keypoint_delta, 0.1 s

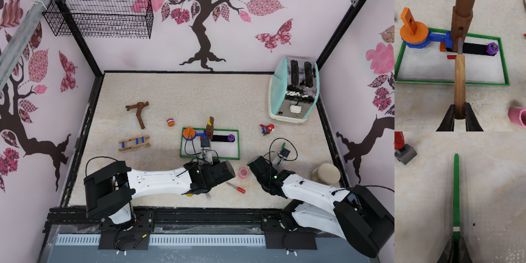R 321 896 328, 37 72 59, 85 0 -53, 7. L 49 823 331, 14 69 71, 99 -17 -4, 13. Camera 918, 0 87 49, 100 0 0

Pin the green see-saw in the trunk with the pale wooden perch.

R496466507501510487489508497 L500500500487502500513498500
